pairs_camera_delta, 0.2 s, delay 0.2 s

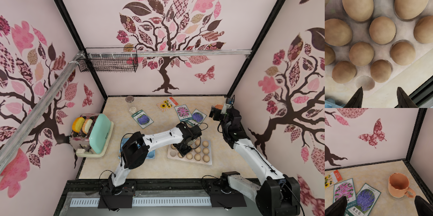R 354 3 800, 14 -56 82, 99 14 -7, 94. L 118 266 815, 7 61 79, 57 62 -53, 50. Camera 888, -1 -64 -77

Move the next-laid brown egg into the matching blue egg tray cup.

R: position x=+0 y=+0 z=+0 rotation rx=+0.1 ry=+0.0 rz=+0.0 | L: position x=+6 y=+4 z=+4 rotation rx=-0.4 ry=+0.4 rz=+0.2 grip=-1
